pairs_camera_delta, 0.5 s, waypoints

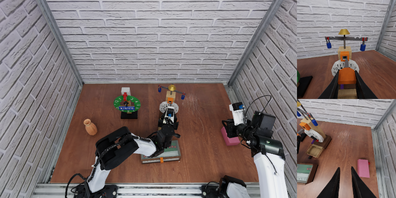R 375 110 747, -15 -21 97, 98 -16 12, 26. L 116 69 854, 20 -76 62, 98 15 -13, 33. Camera 896, 0 -62 -79

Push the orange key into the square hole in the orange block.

R: grip=-1 | L: position x=-2 y=-6 z=+4 rotation rx=+0.2 ry=-0.4 rz=-0.8 grip=-11
